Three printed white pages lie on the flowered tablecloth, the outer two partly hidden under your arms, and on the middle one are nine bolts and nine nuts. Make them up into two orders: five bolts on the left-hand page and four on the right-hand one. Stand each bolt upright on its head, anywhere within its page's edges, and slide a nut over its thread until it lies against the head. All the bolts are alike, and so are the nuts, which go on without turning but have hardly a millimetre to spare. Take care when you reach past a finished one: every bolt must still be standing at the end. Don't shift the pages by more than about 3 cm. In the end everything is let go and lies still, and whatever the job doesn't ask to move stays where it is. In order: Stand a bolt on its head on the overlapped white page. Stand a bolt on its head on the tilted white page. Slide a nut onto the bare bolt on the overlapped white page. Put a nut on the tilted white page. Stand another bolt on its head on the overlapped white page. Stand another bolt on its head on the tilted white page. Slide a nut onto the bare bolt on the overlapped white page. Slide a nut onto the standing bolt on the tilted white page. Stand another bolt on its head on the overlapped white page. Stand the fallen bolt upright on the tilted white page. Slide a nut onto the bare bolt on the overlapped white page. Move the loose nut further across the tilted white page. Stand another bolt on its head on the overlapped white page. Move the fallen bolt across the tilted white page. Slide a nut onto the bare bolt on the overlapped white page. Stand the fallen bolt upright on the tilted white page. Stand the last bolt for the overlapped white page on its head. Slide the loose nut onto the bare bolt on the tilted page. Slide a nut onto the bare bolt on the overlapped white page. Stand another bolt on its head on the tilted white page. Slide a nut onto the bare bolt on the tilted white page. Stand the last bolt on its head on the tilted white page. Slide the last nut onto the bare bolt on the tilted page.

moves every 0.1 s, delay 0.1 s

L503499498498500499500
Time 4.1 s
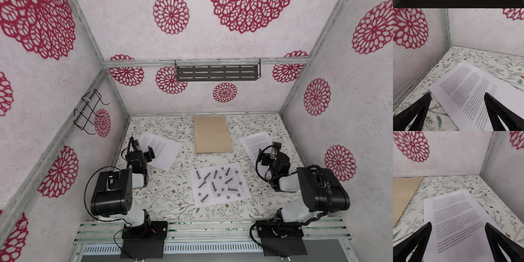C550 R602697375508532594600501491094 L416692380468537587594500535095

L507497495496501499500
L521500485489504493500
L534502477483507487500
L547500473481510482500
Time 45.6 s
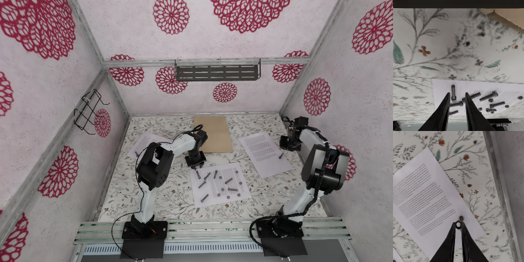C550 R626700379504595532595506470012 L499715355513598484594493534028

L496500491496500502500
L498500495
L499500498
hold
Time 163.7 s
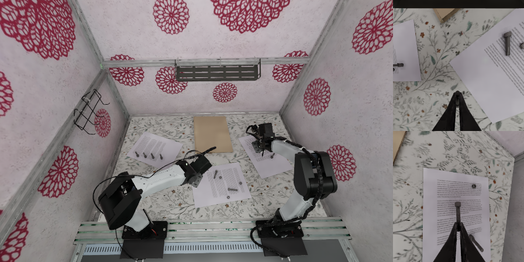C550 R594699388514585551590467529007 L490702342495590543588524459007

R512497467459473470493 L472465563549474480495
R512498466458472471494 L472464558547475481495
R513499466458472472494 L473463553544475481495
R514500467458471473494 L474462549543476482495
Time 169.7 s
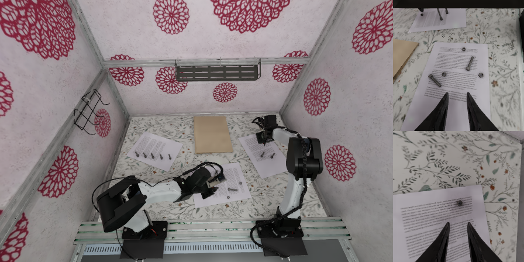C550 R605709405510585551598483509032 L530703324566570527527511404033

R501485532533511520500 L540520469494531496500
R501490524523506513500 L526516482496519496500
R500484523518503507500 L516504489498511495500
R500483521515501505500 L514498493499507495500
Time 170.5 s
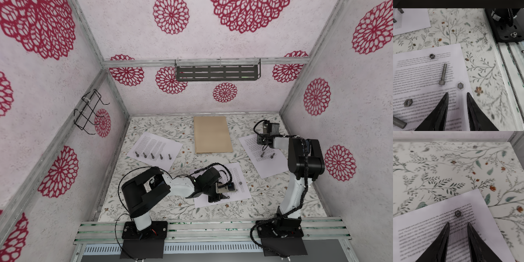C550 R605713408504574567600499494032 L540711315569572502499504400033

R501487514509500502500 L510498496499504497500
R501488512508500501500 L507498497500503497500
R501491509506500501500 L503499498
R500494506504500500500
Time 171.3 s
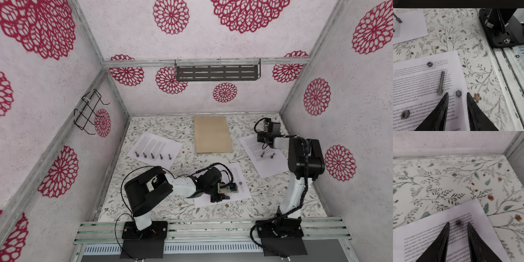C550 R605710412503568573600503494032 L543709314573569499495504400033

L497503500
L497503500
L497503500
L498503500
L498502500
hold
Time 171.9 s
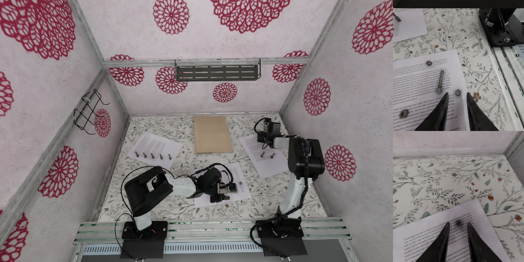C550 R605710412503568573600503494032 L543710314572569499495504400033

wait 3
R500506501499499500500 L501504500499501502500
R500511502498498500500 L503509500499502503500
R500514502498498500500 L504512501498502504500
R501512504498498500500 L505511501498502503500
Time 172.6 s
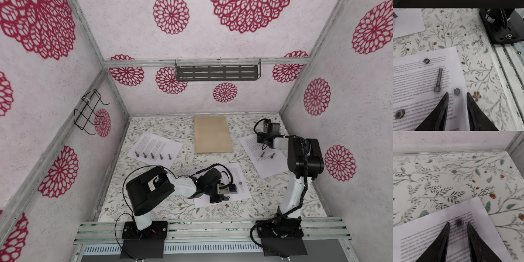C550 R605713412502570572600503494032 L542713313571571498494503400033

R502505506 L506505501
R502499507 L505502501499501501500
R502499506 L505499501
R502499505 L504499501
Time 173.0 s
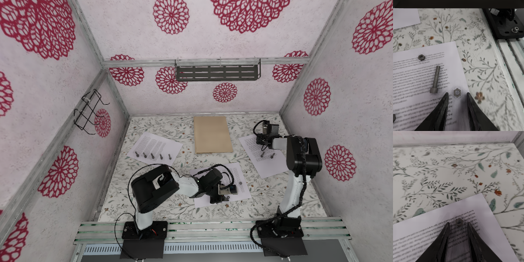C550 R605716412502571571600503495032 L542716313569572497494501400033

R502499504 L503499500
R502499504 L503499500
R502499504 L503499500
R502499503 L502499500
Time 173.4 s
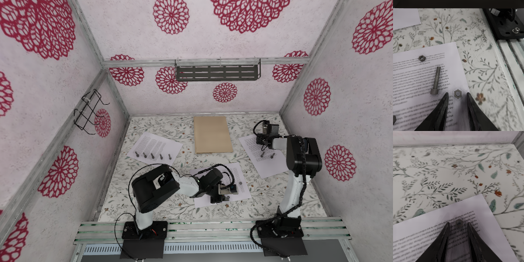C550 R605716412501570571600503495032 L543716314569572497493501400033

R501499502 L501499499
hold
hold
hold
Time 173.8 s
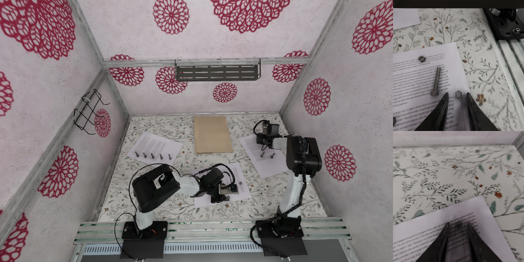C550 R606716413501570571600503496032 L543716314568573496493501400033

R501499500500501500467 L501499499500500500467
R501499500500501500467 L501499500500500500467
R501499500499501500488 L501499500500500500488
R500499500500501500488 L500499501500500499490
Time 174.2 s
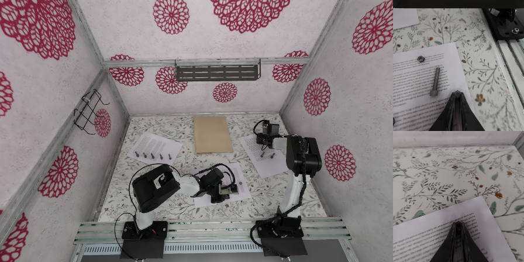C550 R605716413501570571600503496012 L543716313568573495493500400012

R500499500500500500488 L501499501500500499490
L501499501500500499490
R500495498499500500490 L498495500500500500490
R500490496498500500490 L496490499499500502490
R497479488492500502490 L485476504497494506490
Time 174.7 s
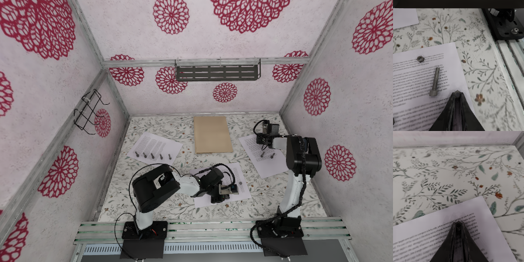C550 R605716413501571571600503496012 L543716313568573495493500400012

R495468480487499503490 L474462509494488510490
R491455470482498504490 L460448527494477511490
R487443465480497505490 L448445545494467511490
R476446451478496506490 L436459558493461512490
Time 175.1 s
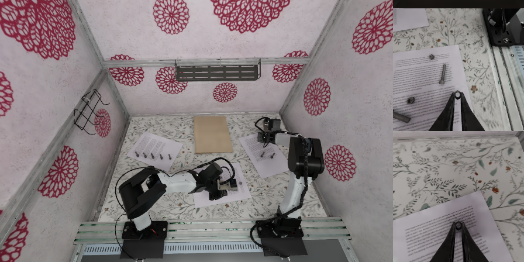C550 R605709409500579561600504496012 L538704317565576499503496400012

R466456435476496507490 L430474559492460513490
R464478430477495507490 L427486560491461513490
R465491435480495507490 L427490559491461512490
R478501453487496505490 L427491560492461511490
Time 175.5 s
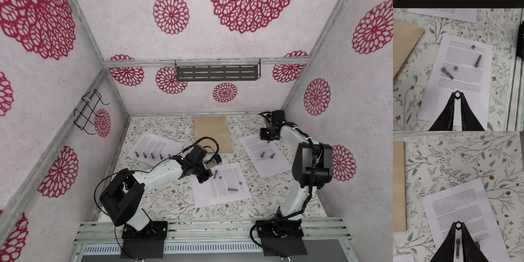C550 R599695396495588547600507498012 L519695340554582517542491410012

R489507465491498504490 L428491559493462510490
R497509474493500501490 L427496559492462510490
R499509479494500499490 L426504558490461510490
R500507481494501498490 L424510555489461509490
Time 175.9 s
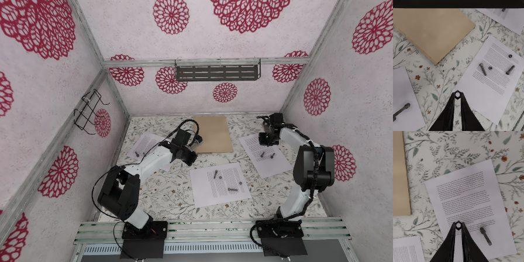C550 R596698388492592538600509499012 L497691363539587530574490433012

R501507481494501497490 L424511553490461509490
R500505483495501498490 L431511544492466507490
R499504485496500499490 L439512535494471506490
R498502487497500499490 L456513516495481505490
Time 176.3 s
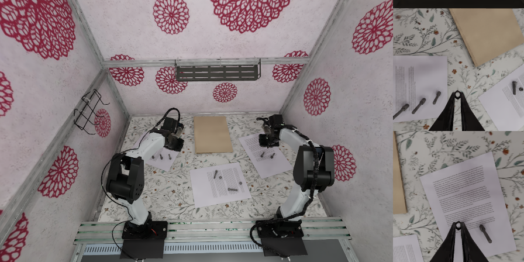C550 R597700386494593535600507498012 L474694382522591534593491465012

R498501488 L470512504496488504490
R497500489 L479512495496493505490
R497500489 L481514491495494507490
R498498491 L480517489494494508490
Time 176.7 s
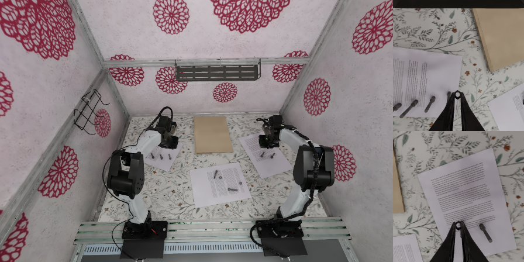C550 R597701384494594533600507497012 L467697386517593534596492475012

R499496494 L479520487493494508490
R499496498 L482518487493494507490
R499498499 L484515489494495506490
L486511491495495505490
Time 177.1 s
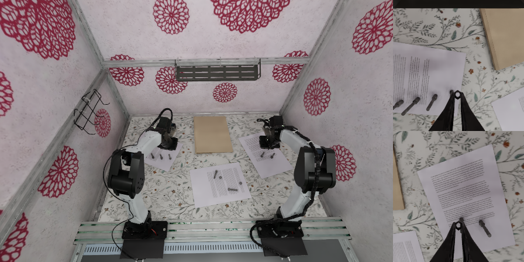C550 R597700383495594533600506497012 L465699384513594532597495476012

L487510491496496504490
L488510491496496504490
L488510492496496503490
L490507493496497503490
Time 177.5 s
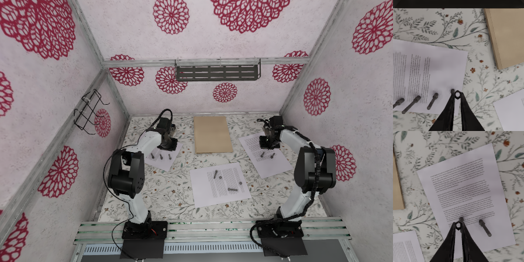C550 R597700383495594533600506497012 L463701383511595531597496478012

L493504496498498502490
L497503497
L499502498
hold
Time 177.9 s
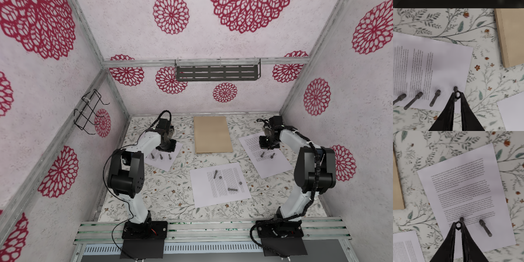C550 R597700382495594533600507497012 L461702382508595529598498480012

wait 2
R502503496498501499490 L499502497499500501490
R505506492496501497490 L497505494497499502490
R506508489495501497490 L495507491496499502490
R506508488494501497490 L495508490496499502490
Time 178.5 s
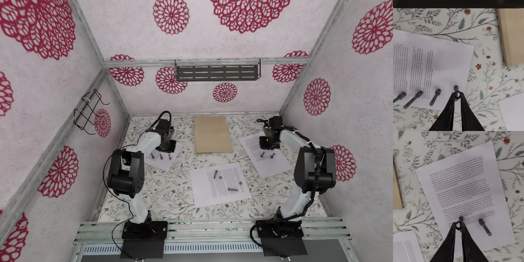C550 R598701381496595531600505496012 L460703381507596527598498480012

R504507490495501498490 L496508491496500502490
R503505492496500498490 L497505493497500502490
R502504494497500499490 L498502497
R501503496 L499502498
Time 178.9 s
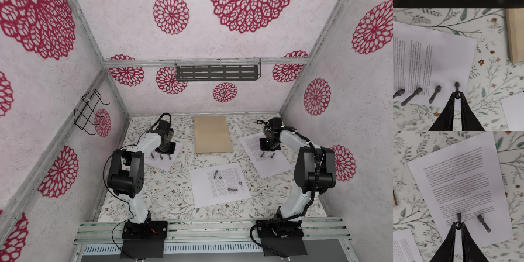C550 R599702379498596528600503495012 L459705379505597524598499481012

R501502497 L500502498
R501502498 L500502498
R501502498 L500502498
R501502499 L500501499
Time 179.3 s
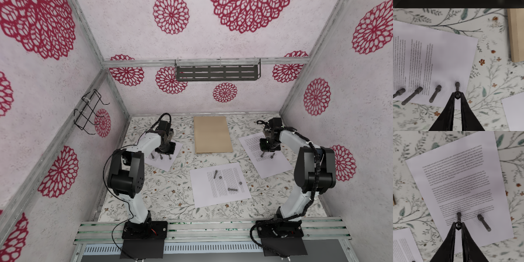C550 R599702379498596527600503495012 L459705378505597524598500481012

R501502499
hold
hold
hold
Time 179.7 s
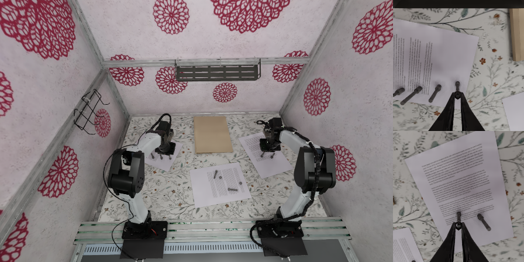C550 R599702378499596527600503495012 L459706378505597523598500481012

hold
R501503497498500500490 L500500498499500500490
R501504494497500500490 L500501496
R500504492496500500490 L500501494498500500490
R500504492496500500490 L500501494497500500490
R500504494 L499501494
R500503496 L500500496
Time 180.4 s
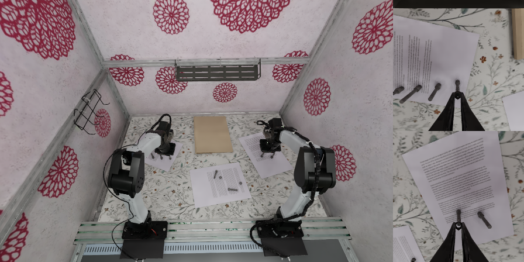C550 R599703377499597524600503495012 L459706377504598521598500481012

R500503498 L500500498
R500503498
R500503498
R500503498
R500503499
R500502499
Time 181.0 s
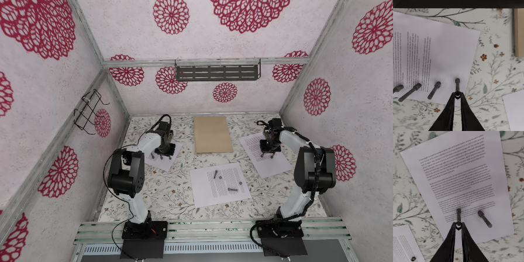C550 R599703376499597523600503495012 L458706376504598520598500481012

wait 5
R500502499 L501498504509500499490
R500502499 L501496508518500498490
L501494508527500496490
L502493509531500495490
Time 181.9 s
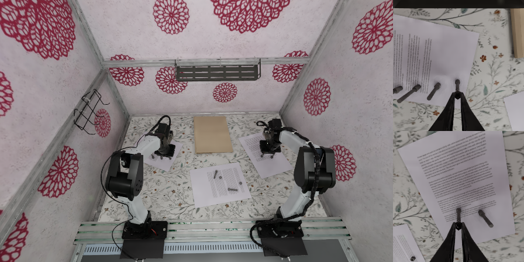C550 R599704375499598522600503495012 L459706376506596528598500481012

L503493510533500494490
L503493512534500494490
L503496510531499494490
L502498507527499495490
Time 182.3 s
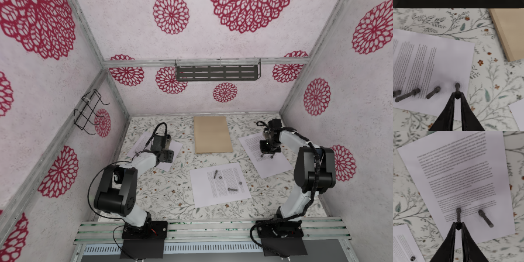C550 R599704375499598522600503495012 L458705376510583554598500481012

L501502505518499497490
L501505503510500498490
L501507505505500499490
L502511506504500500490
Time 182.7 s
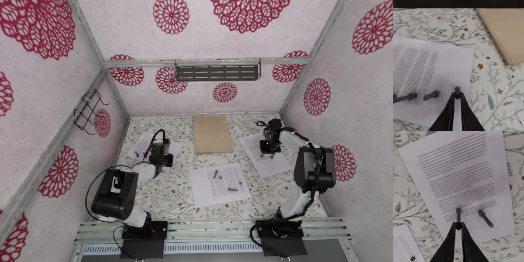C550 R599704375499598522600503495012 L458707376512574566598500481012

L502513506503500500490
L502512505504500499490
L502510505504500499490
L502506505504500499490
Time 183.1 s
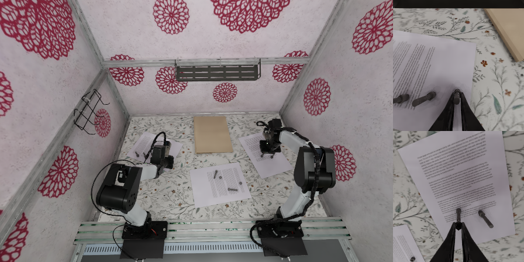C550 R599704375499597522600503495012 L458713375512576564598500481012

L502498508505500499490
L502499505504500499490
L502499504503500500490
L502499503503500500490
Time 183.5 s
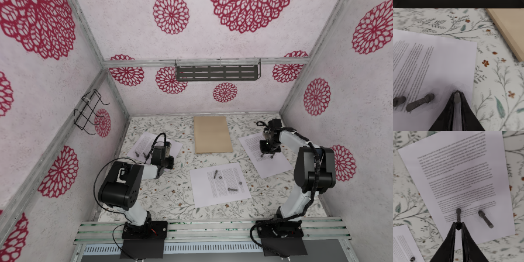C550 R599704376499597523600503495012 L458714376512575566598500481012

L502499503
L501498503
L500499502
L500498502
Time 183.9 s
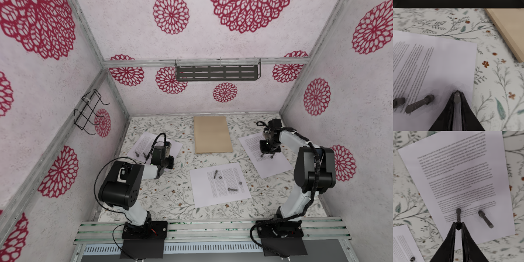C550 R599704376499597523600503495012 L459714377512574566598500481012

L500498502
L500499501
L499499501
hold
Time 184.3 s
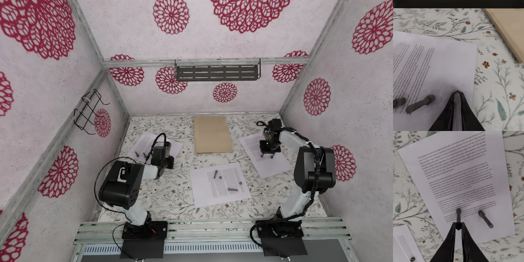C550 R599704376499597523600503495012 L458714377512573567598501482012

hold
R500497504509500500490
R501495509519499500490
R501494507525499500490
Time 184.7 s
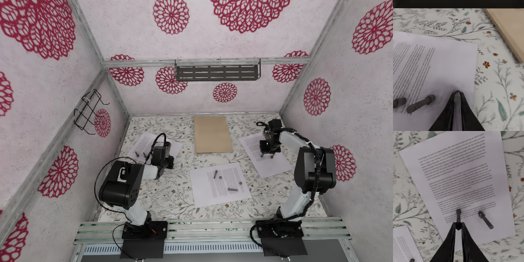C550 R599704376499596526600503495012 L458714377512573567598501482012

R500494507526499500490
R500496506523500500490
R500498504520500500490
R500498505514500500490
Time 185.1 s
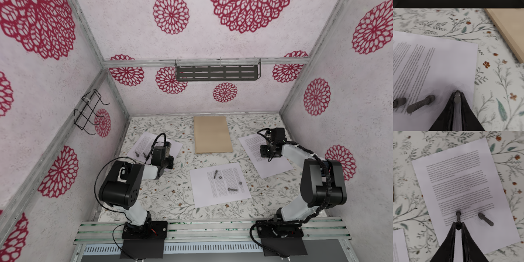C550 R599704374500588547600502497012 L458714377512573567598501482012

R500498505508500501490
R500498505504500501490
R500498503
R500498503
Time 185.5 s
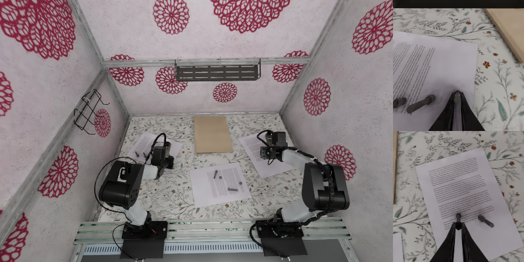C550 R599704375500584554600502497012 L458714377512573567598501482012

R500498503
R500498502
R500498502
R500498502
